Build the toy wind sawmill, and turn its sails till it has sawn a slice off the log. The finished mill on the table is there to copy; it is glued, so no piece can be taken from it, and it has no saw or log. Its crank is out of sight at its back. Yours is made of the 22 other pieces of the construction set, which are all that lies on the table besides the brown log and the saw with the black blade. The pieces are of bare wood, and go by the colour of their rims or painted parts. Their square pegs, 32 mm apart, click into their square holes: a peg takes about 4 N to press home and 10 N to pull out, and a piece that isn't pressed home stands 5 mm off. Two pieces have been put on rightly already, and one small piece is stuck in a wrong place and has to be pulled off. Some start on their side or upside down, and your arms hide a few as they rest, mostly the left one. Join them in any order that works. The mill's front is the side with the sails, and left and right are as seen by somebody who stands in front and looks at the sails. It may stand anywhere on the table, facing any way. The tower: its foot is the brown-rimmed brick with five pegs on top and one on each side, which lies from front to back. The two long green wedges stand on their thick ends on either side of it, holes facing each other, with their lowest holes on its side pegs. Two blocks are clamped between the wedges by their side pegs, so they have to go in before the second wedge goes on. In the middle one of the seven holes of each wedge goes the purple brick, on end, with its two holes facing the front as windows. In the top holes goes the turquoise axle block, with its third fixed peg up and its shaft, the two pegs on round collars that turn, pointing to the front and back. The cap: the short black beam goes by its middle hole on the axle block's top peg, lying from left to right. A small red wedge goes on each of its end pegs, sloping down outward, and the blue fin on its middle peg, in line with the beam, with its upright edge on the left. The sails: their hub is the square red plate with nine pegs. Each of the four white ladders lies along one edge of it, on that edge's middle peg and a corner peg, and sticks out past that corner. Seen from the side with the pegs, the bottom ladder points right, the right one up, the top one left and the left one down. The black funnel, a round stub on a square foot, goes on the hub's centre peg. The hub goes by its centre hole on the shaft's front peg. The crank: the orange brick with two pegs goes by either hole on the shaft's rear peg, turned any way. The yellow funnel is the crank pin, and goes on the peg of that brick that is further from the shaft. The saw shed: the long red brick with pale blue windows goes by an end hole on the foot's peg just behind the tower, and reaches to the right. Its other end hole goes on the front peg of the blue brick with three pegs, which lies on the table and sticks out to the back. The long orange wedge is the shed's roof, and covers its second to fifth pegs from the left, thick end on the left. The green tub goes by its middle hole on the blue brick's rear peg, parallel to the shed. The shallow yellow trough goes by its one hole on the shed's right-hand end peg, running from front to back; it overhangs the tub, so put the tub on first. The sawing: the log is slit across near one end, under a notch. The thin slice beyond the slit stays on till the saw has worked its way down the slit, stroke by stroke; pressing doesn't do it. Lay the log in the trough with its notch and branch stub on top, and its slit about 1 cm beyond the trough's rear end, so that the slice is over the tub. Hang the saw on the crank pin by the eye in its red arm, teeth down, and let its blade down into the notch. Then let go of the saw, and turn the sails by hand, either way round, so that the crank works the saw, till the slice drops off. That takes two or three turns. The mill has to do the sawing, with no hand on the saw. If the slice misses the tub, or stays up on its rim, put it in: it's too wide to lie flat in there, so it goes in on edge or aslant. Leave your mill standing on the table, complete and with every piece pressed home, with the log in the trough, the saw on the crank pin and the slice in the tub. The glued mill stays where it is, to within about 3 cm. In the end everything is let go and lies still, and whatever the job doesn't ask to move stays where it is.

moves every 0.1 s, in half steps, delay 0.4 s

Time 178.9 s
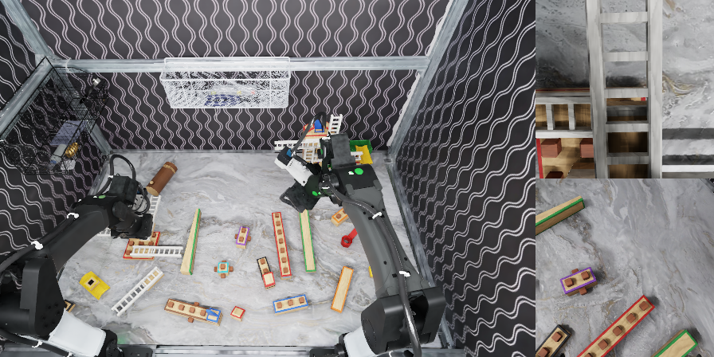C552 R511659364444571543558496582070 L404706359499596527600501497031

L504520501
L504516501
L504514501
L502514499494502500490
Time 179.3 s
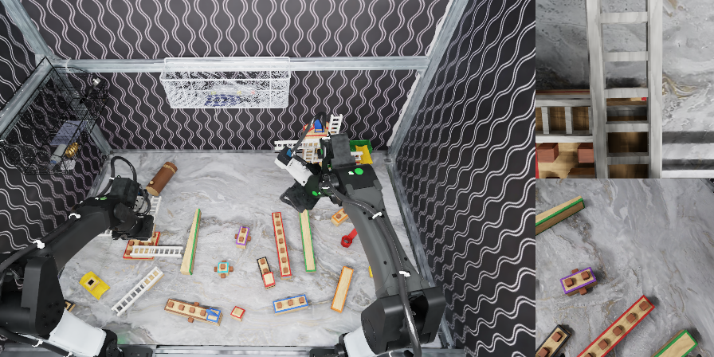C552 R511659364444571543558496582070 L404708359499596527600501497031

L502512499
L502506499
hold
L502496501
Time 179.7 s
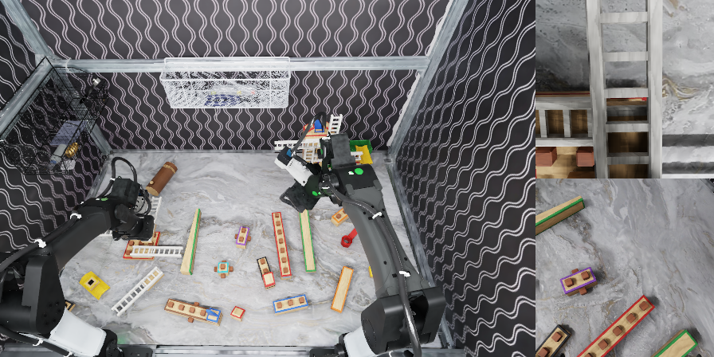C552 R511659364444571543558496582070 L404708359499596527600501497031

L502494501
L502496501
L502496501
L501496502
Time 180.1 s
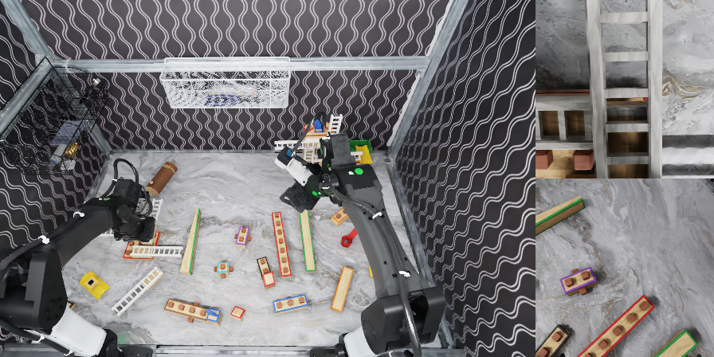C552 R511659364444571543558496582070 L404710359499597525600501497031

L501496502
L501496504
L501496502
hold
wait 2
